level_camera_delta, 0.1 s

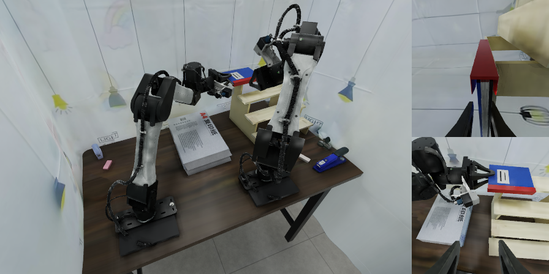R 173 335 632, -39 62 68, 87 -1 50, 49. L 98 427 837, 87 0 49, 0 100 2, 21. Camera 678, -1 68 73, 100 1 0

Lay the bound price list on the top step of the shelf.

R500500500500500500501 L499508498498501500534
